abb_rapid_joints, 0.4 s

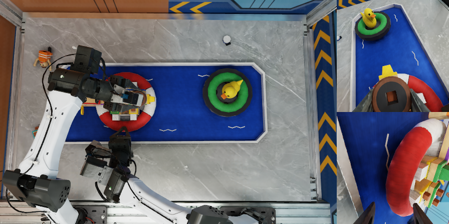R joints 68 135 108 -44 40 -30, 295 139 55, 70 0 -71, 71 1 70, 52. L joints -13 126 114 -73 50 92, 411 86 158, -9 -77 -64, -96 23 -14, 51. Camera 301 -10 860, 10 -1 -100, 1 -100 1
T_ROB_R: MoveAbsJ [68.3,135.4,108.4,-43.6,40.5,-29.8], vmax, fine, tool0;
T_ROB_R: g_MoveTo 51.8;
T_ROB_L: MoveAbsJ [-12.7,126.1,114.3,-72.5,50.3,92.3], vmax, fine, tool0;
T_ROB_L: g_MoveTo 50.9;

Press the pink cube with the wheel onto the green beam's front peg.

T_ROB_R: MoveAbsJ [68.0,135.5,108.9,-43.1,40.5,-30.2], vmax, fine, tool0;
T_ROB_R: g_MoveTo 52.0;
T_ROB_L: MoveAbsJ [-12.7,127.0,114.0,-72.0,49.5,91.7], vmax, fine, tool0;
T_ROB_L: g_MoveTo 10.1;
